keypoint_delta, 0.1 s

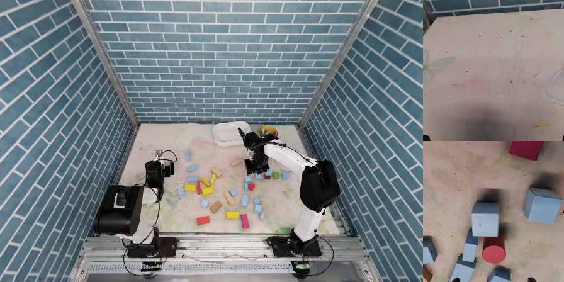R 216 778 433, 0 100 0, 99 0 14, 47. L -260 787 502, -13 40 91, 99 11 10, 94. Camera 884, 1 77 64, 100 -1 0

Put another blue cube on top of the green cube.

R492516506497500504507499498 L500500500
